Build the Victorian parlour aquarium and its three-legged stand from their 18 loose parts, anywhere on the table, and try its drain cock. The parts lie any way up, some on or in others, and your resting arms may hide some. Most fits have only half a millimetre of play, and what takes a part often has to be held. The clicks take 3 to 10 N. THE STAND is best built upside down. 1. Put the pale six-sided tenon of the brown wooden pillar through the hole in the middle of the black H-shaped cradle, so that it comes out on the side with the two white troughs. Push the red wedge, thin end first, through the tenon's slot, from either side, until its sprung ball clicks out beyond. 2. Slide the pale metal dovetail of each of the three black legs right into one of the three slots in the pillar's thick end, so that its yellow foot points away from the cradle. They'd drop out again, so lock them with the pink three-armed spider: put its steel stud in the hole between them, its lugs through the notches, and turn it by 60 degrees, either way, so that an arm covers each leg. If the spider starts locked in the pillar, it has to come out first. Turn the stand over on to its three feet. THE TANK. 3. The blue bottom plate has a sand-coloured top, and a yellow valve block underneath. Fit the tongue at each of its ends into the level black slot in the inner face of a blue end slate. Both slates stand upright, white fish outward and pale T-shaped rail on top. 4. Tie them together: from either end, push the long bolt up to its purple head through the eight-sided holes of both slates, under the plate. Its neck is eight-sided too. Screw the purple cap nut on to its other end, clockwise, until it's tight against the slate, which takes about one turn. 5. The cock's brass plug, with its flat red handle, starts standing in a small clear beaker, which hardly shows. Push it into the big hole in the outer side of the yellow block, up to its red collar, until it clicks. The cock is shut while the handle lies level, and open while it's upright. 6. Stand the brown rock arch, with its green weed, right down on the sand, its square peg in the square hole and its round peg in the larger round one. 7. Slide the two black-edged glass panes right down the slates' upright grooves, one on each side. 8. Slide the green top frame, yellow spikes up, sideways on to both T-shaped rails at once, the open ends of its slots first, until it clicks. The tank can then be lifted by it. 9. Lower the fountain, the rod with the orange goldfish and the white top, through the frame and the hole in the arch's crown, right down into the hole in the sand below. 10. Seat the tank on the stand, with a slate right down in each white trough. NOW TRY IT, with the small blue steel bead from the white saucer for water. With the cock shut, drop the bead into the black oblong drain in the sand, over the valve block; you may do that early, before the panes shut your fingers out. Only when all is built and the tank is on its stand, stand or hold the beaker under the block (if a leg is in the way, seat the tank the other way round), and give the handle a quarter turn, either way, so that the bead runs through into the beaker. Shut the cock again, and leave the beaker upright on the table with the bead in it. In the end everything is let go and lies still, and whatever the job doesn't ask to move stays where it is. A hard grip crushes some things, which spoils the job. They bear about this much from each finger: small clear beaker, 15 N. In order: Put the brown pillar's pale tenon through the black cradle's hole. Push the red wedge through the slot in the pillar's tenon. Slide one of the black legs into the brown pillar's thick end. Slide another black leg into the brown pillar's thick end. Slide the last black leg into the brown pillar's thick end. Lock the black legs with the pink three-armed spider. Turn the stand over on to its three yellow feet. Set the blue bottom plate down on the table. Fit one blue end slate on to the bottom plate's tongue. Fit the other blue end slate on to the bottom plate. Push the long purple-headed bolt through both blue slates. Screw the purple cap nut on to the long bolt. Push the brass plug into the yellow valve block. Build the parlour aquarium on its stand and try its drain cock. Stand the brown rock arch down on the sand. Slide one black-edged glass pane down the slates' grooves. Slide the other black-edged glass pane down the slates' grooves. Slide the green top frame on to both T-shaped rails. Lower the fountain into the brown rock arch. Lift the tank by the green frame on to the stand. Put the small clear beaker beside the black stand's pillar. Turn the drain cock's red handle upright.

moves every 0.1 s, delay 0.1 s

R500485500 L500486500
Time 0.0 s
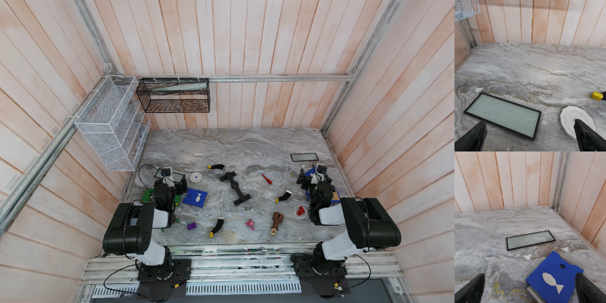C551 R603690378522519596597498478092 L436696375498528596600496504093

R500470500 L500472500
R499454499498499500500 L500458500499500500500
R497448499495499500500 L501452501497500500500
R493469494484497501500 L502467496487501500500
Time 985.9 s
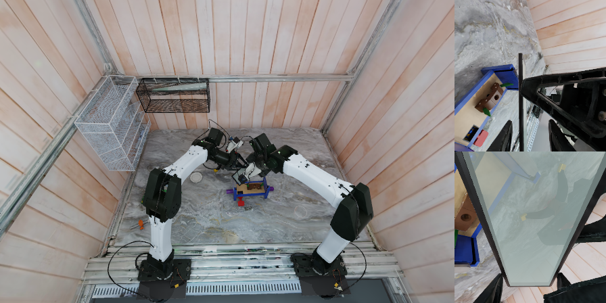C551 R530674376480584551435450557055 L522671370589542485536413467038

L497508503499496503500
L497509503499497503500
L497507502500497503500
L497507502500497503500
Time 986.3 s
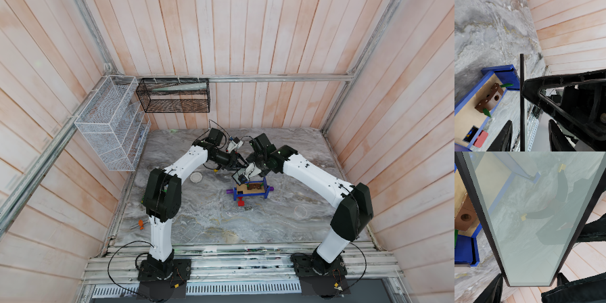C551 R530674376480584551435450557055 L522671370590542486536413467038

L497507502500497503500
L497507502500497503500
L497507502500497503500
L497507502500497503500
L497505502500497503500
L498502501
L498498501
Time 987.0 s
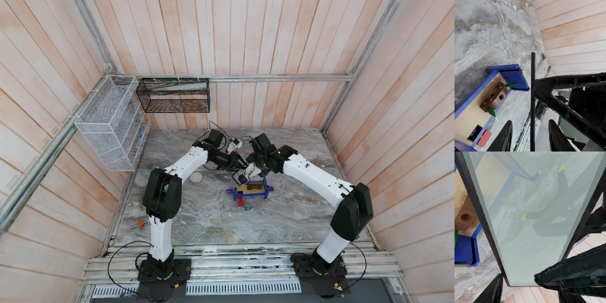C551 R530674376480584551435450557055 L521674370589544487539413469038

L499497500
L499496500
L499495500
L499495499
L499495499
L499495499
L499495499
L499495499
L499495499
L499495500
L499495500
L500496500
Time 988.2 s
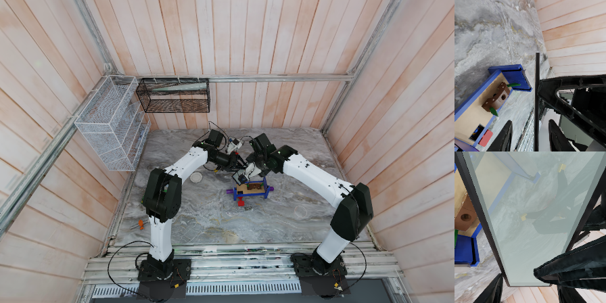C551 R530674376480584551435450557055 L521674371588545488540414469038

L500497500
L500497500
L500497500
L500497500
L500497500
L500497500
L500497500
L500498500
hold
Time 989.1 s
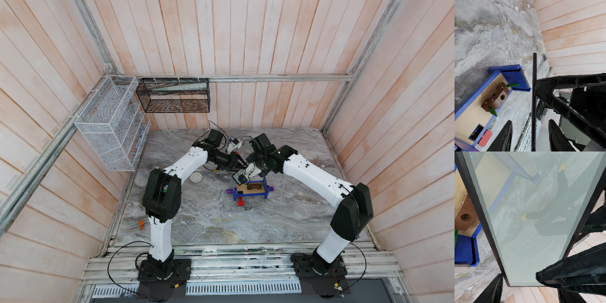C551 R530674376480584551435450557055 L521673370588545488540414469038

hold
hold
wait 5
L500500500500500500463
L500500500499500500463
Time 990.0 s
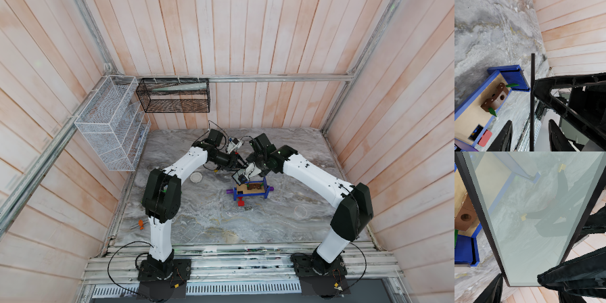C551 R530674376480584551435450557055 L521673371589545488540414468027

L500500500500500500485
hold
hold
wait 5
R500500500500500500514
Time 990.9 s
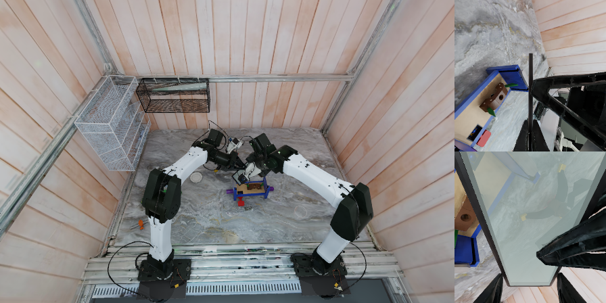C551 R530674376480584551435450557055 L521673370589544488539413469004

hold
R500500500500500500496
R500500500500500500488
R500501500500500500494 L500498498
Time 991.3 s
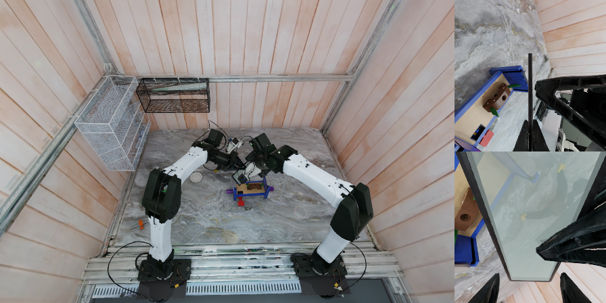C551 R530674376480584551435450557059 L521674371588546489541414468004

L500498498
L500498498
L500498498
R500499499500500500512 L500498498
R501497497499500500512 L500498498
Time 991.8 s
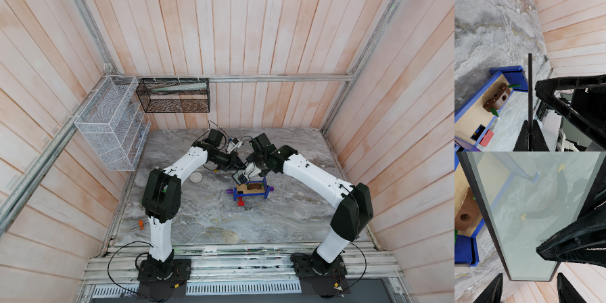C551 R530674376480584551435450557061 L521674371588546489541414468004

R502493495499500500518 L501498498
R503489492500500500512 L501498498
R505483488500500500508 L501498498
R506478484 L500498498
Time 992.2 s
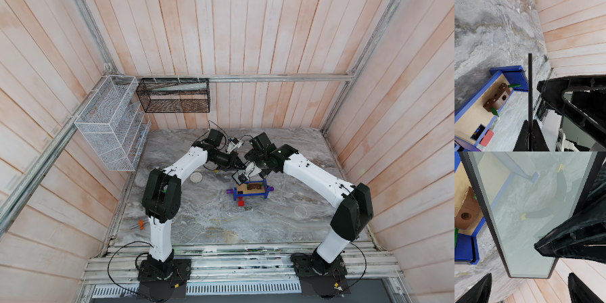C551 R530673376481584550435451558079 L521674371588546489541414468004

R506473483 L501498498
R507471484 L501499498
R507476486 L500499499
R507482487
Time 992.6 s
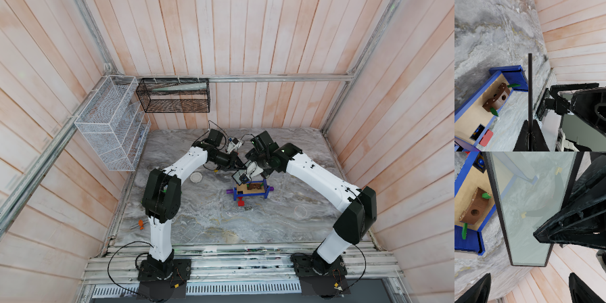C551 R531667373480584551434450556080 L521674371588546489541414468004

R506485488
R506485489 L501499498
R506484489 L501499498
R506482490
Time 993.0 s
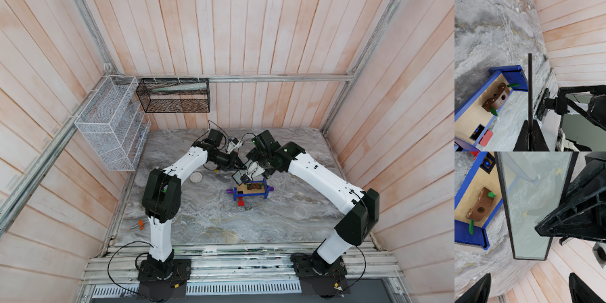C551 R531666371481585550433451557080 L521673371588546489540414468004

R505484490
R504487492
R504490493
R503491494
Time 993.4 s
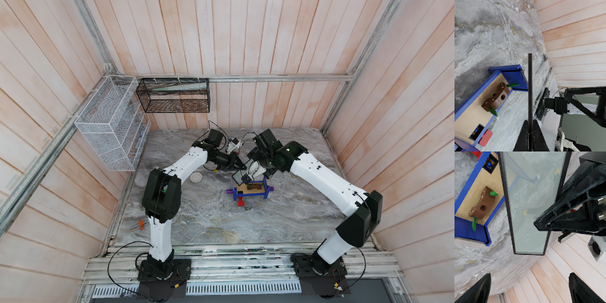C551 R532663370481585550433451557080 L521674370588545488540414469004

R503491495
R503491495
R503491495
R503491495
R503491495
R503491495
R502492496
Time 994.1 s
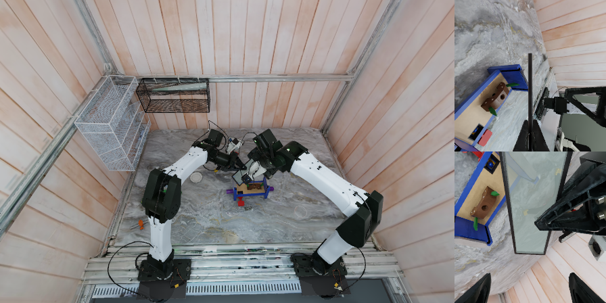C551 R532663369481584550434451557080 L521673370588545488540414469004

R501495497
hold
hold
hold
